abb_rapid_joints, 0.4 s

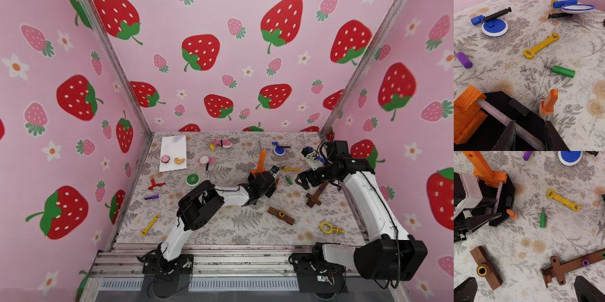R joints -2 73 72 -65 -14 -26, 289 -278 205, 40 22 -89, 44 -90 -3, 96. L joints -56 124 78 11 -11 -6, 346 -157 65, 61 -57 -56, -69 -72 -3, 31. Camera -118 62 886, 63 0 -78, -1 -100 -1
T_ROB_R: MoveAbsJ [-1.8,73.4,71.8,-64.6,-13.9,-25.5], vmax, fine, tool0;
T_ROB_R: g_MoveTo 95.6;
T_ROB_L: MoveAbsJ [-56.2,124.2,78.4,11.1,-11.2,-6.0], vmax, fine, tool0;
T_ROB_L: g_MoveTo 30.5;

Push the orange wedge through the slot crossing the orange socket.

T_ROB_L: MoveAbsJ [-57.7,123.3,78.9,13.8,-8.4,-5.8], vmax, fine, tool0;
T_ROB_L: g_MoveTo 29.4;
